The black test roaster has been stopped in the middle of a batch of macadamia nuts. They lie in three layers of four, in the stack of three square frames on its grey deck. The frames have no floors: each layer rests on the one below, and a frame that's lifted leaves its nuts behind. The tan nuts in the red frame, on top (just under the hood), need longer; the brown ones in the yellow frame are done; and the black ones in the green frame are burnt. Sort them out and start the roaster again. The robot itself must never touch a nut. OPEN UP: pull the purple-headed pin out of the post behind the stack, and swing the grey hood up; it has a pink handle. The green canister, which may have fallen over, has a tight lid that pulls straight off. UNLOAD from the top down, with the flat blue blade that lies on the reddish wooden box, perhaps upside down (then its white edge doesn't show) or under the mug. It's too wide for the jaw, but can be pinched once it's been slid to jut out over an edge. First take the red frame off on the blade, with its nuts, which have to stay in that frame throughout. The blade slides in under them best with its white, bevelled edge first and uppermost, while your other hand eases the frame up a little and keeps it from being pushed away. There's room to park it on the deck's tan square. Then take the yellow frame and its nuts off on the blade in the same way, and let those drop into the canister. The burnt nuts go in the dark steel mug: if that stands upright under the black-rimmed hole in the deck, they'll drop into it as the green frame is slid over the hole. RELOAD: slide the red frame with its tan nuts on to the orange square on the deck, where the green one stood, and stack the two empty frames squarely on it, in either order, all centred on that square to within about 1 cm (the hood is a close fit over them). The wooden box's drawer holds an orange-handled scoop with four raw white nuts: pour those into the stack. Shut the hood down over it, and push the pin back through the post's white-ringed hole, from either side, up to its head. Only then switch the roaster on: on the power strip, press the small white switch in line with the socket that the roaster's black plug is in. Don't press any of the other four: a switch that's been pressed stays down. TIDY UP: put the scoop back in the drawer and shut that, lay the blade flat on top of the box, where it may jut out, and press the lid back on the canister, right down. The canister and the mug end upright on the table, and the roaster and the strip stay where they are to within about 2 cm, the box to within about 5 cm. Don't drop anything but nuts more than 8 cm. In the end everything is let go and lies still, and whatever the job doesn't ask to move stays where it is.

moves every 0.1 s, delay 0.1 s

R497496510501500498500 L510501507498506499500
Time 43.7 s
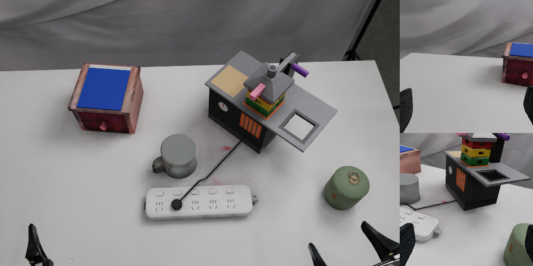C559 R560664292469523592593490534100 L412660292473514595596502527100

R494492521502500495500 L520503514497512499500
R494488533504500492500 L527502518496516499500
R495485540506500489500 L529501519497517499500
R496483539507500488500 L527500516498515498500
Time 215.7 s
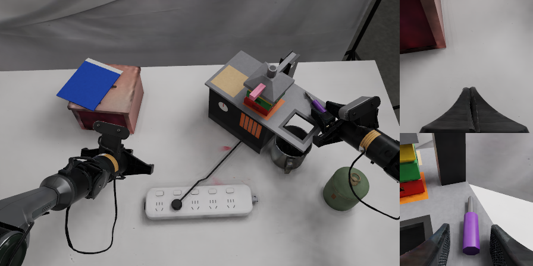C559 R567672366455536581587500549037 L458697349519578560596497474000

L523498477485501503500
L525498475485501505500
L527500473484500505500
L525500473484500505500
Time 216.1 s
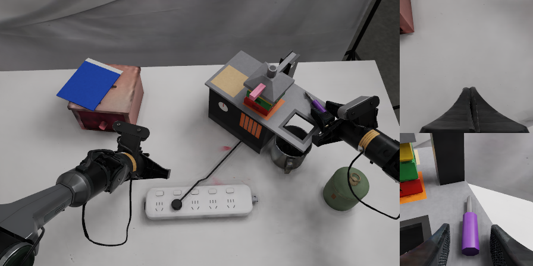C559 R567672367456537582588500548037 L469695342517587547596496472000

R500500500500499500463 L525504471484501507500
R500500500500499500463 L525508469483500508500
R500499500500500500478 L524510469484499507500
R501493499504497494487 L520511471486499507500
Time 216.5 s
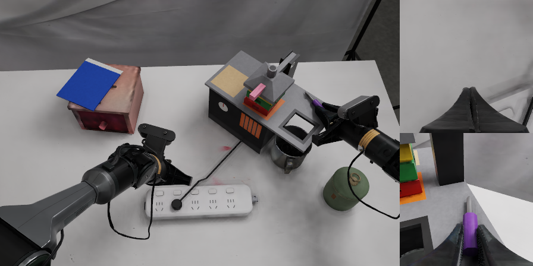C559 R567672367456537582588500548013 L480696335513593534595498469000

R501486499509494488487 L518512473487499507500
R500481500513492483487 L510509481491499505500
R499476500515490481490 L502506488494498503500
R498474501516490481490 L496504493496498502500
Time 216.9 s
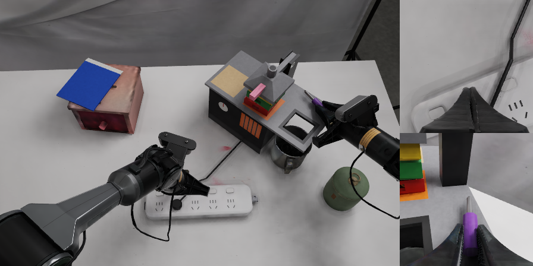C559 R567669367455535582583483553013 L486698330508596526595500468000

R497474501516490481490 L495503495496498501500
R496474500516490481490 L495503495496498501500
R496474500516490482490 L495503495496498501500
R496474500516489482490 L496503497497499501500
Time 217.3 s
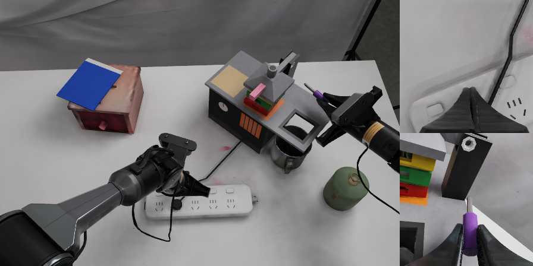C559 R566663368453531583573461556013 L486698329508597525595500469000

R495474500515489482490 L497502498
R494476501514490483490
R493478502513491485490
R492481502511493487490
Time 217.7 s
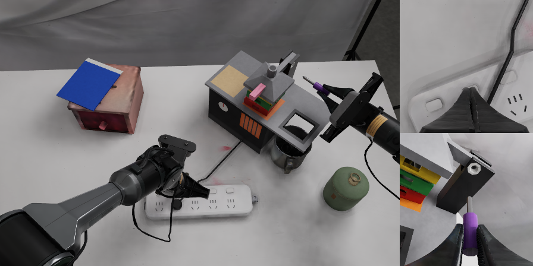C559 R565657370450527582556438555013 L485699328507597523595500469000

R494486500507495492490
R493490501505496496490
R492493502503497498490
R491494504502498498490
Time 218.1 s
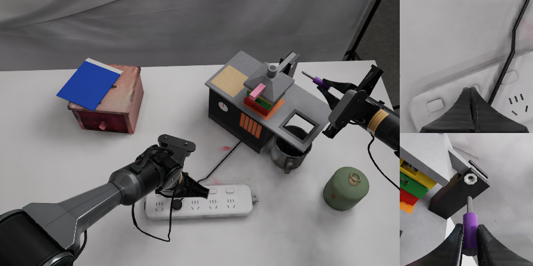C559 R564654370449526582549431553013 L485699328507597523595500469000

R491496505
R492498506
R495500505500500499490
R498501503
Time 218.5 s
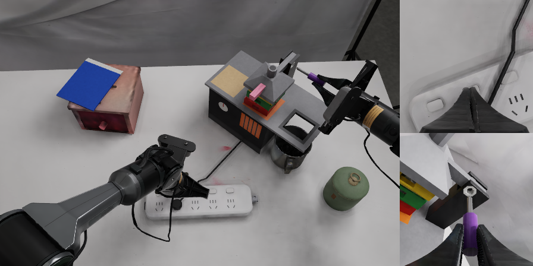C559 R561652372447525581547429553013 L485699328507597523595500469000

hold
hold
hold
R498500503
R496500506
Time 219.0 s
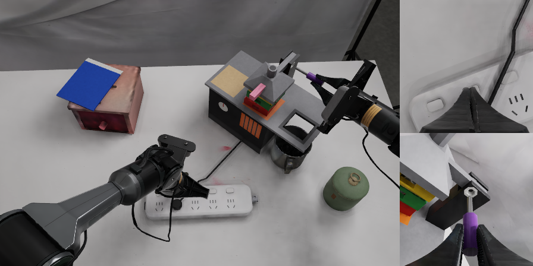C559 R561653372447526581547429553013 L485699328507597523595500469000

R495500507
R494499507
R493499508
R491499509
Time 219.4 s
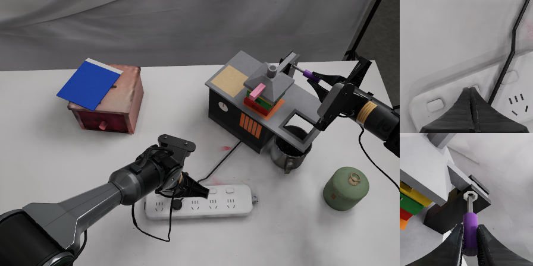C559 R559652374447526581546428553013 L485699328507597523595500469000

R490500510
R492500509
R493500507
R494500507
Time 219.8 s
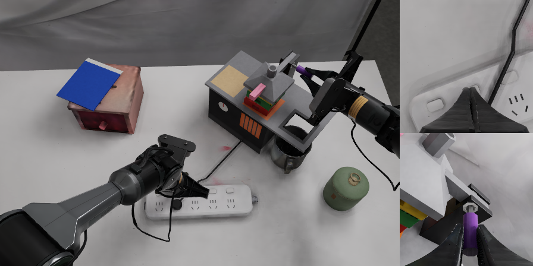C559 R555652377447526581545428553013 L485699328507597523595500469000

R494500507
R494500506
R496500505
R498500503
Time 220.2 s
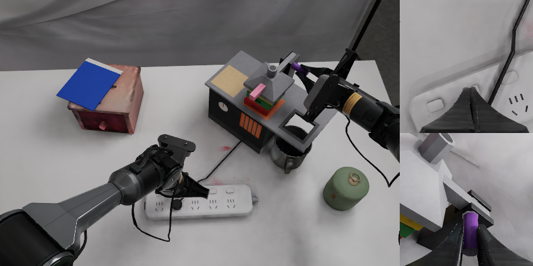C559 R554652379447526581545428552013 L485699328507597523595500469000

R498500503
R498500503
R498500503
R498500503
R498500503
R498500503
R498500503
R498500502
R498500503
R498500503
R498500503
R498500503
R498500503500500501523
R498500502500500501523
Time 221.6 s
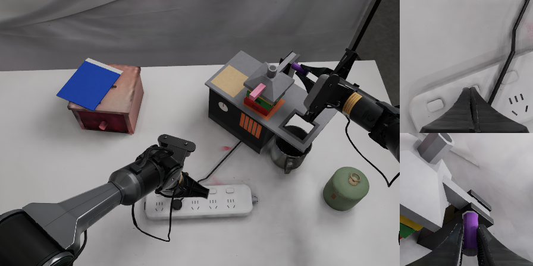C559 R553653379448526581546428553018 L485699328507597523595500469000

R498500502500500501517
hold
hold
hold
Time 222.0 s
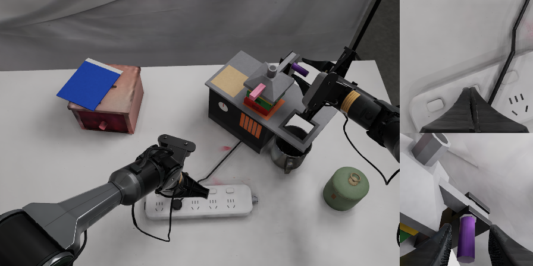C559 R553652380448525581547429552034 L485699328507597523595500469000

hold
R508501491
R517500484
R523500476
R527498473
R527491472
R524488473
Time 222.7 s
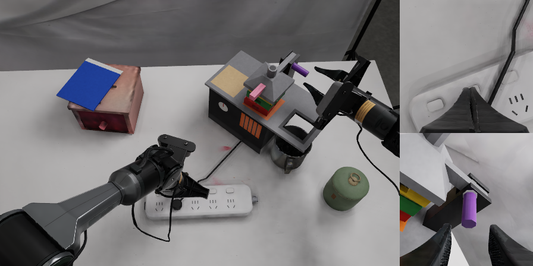C559 R562653373448526581548430553034 L485699328507597523595500469000

R517489479
R513489482501499499540 L501505500
R512490484501499499540 L501510500
R511491485500499499530 L501512500
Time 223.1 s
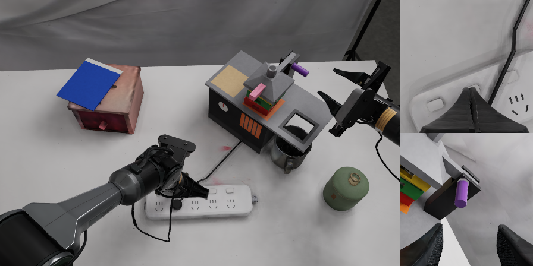C559 R567650368448525582548429552068 L485699328507597522595500469000

R510492486500499500511 L502512501
R506495490 L503511502
R503497493 L503510502
R501498494 L502510502
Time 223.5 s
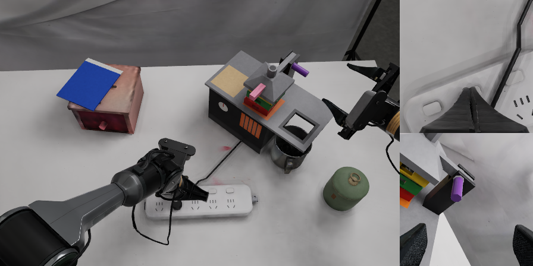C559 R570648366448525582548430552078 L485703328507597522595500469000

R500498495 L502510502
R501498495 L502510502
R500498496 L502508502
R500499498 L501507501
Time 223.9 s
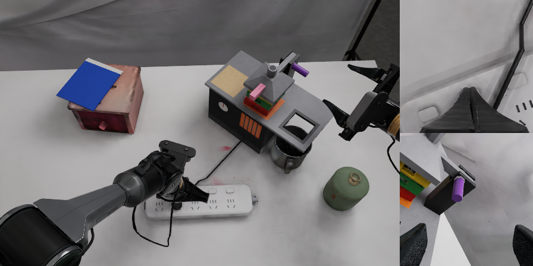C559 R570648365447525581547429553078 L485704328508597522595500469000

L501507501
L500507500
L500507500
L500507500
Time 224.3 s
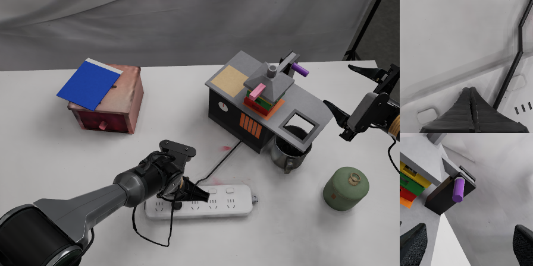C559 R570647365447525581547429553078 L486704328508597523595499470000

L500506500
L499506499
L499506499
L499506499
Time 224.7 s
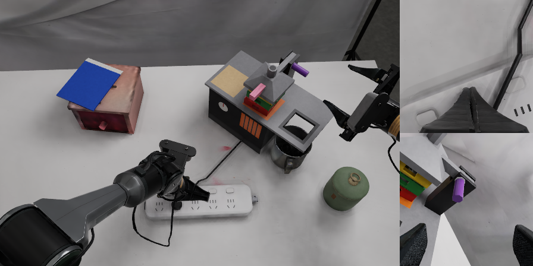C559 R570647365447525581547429553078 L486704328509597524595499470000

L498506499
L498506499
L498505498
L498505498
L498508497
L497509496
L497509496
L497509496
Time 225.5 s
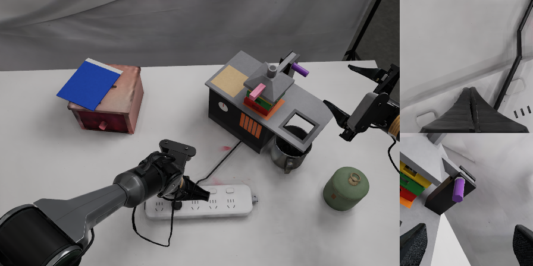C559 R570647365447525581547429553078 L486704329509597524595499470000

L496497497
L496486497
L488475495
L482463494
L472452492
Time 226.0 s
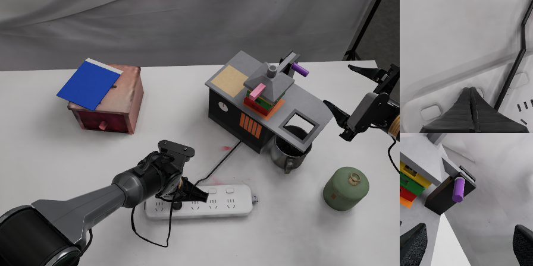C559 R570647365447525581547429553078 L483702327506597522595501469000

L464448489
L459449486501499499540
L458451485500499499540
L464457487500500499540
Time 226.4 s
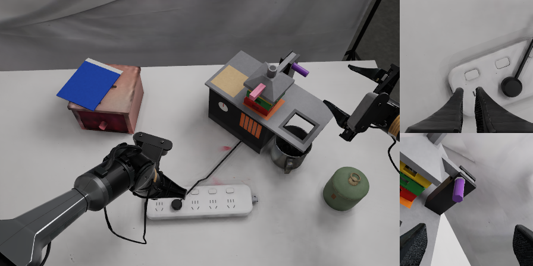C559 R570647365447525581547429553078 L470687323506597523596501471032

L470462488500500499540
L483474491500501499534
L493483494500501499517
L499488496
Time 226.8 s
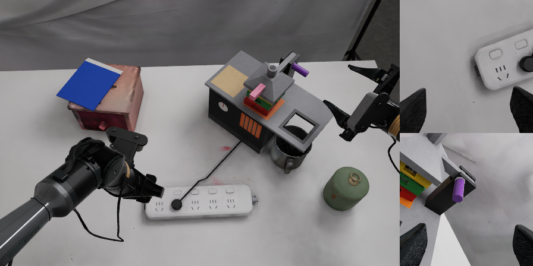C559 R570647365447525581547429553078 L462680321505597522596502470079

L501490497
L501490497
L501489497
L501491498
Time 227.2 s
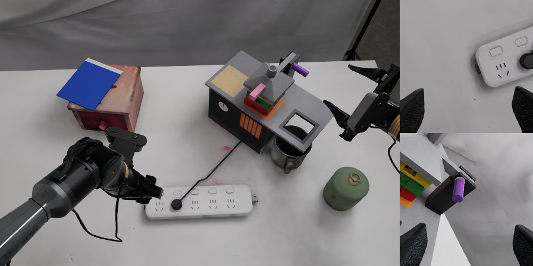C559 R570647365447525581547429553078 L462679320506597522595501470079

L501494500
L501496501
L501497502
L501497502
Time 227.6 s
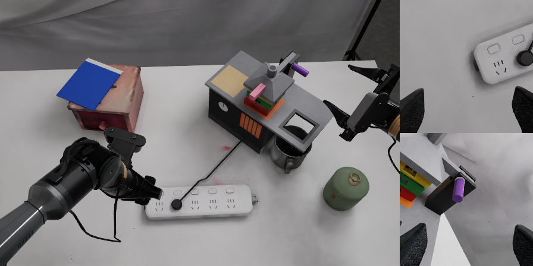C559 R570647365447525581547429553078 L462678320506597522595501470079

L501498502
hold
hold
hold
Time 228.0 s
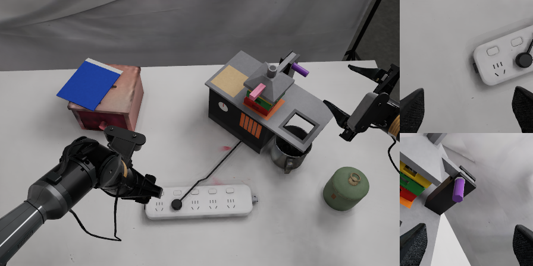C559 R570647365447525581547429553078 L463678320507597522595501470079

hold
hold
hold
hold
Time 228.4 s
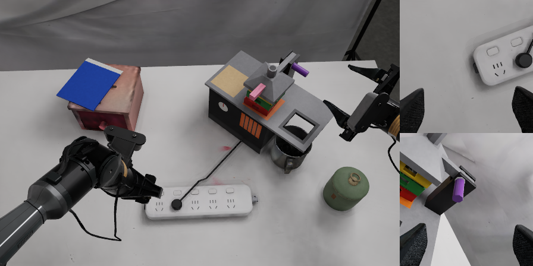C559 R570647365447525581547429553078 L463678320507597523595501470079

hold
hold
hold
hold
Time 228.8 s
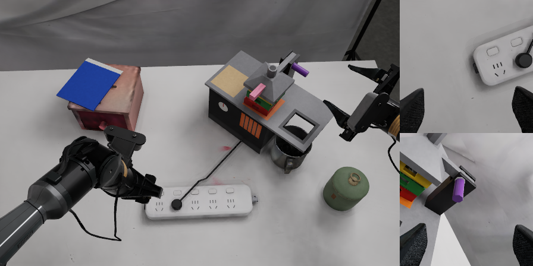C559 R570647365447525581547429553078 L463677320507597523595500470079

hold
hold
hold
hold
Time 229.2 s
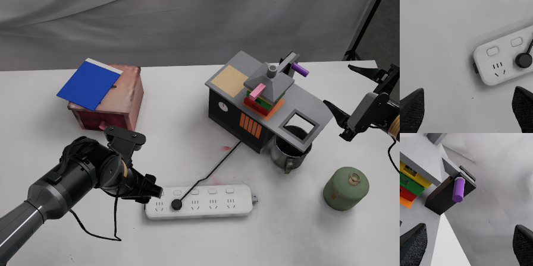C559 R570647365447525581547429553078 L463677320507597523595500470079

done
